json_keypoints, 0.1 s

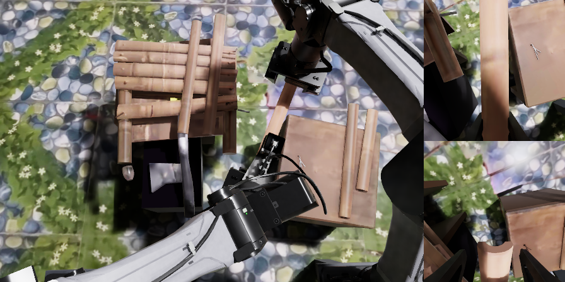R 417 -134 356, 5 -7 -100, -40 -91 4, 64. L 207 -41 343, 44 -20 -88, -41 -91 1, 25. Camera 120 51 943, 28 -2 -96, -2 -100 1
{"right": {"points": [411.1, -125.9, 475.7, 434.2, -95.2, 354.4, 400.3, -172.3, 357.7]}, "left": {"points": [154.8, -16.9, 448.0, 198.0, -61.6, 343.0, 216.5, -21.1, 342.8]}}

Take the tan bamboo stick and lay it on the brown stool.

{"right": {"points": [413.7, -127.2, 477.6, 441.4, -95.4, 357.5, 406.8, -172.5, 358.9]}, "left": {"points": [154.2, -18.6, 449.4, 205.3, -51.0, 345.2, 213.5, -32.7, 345.5]}}
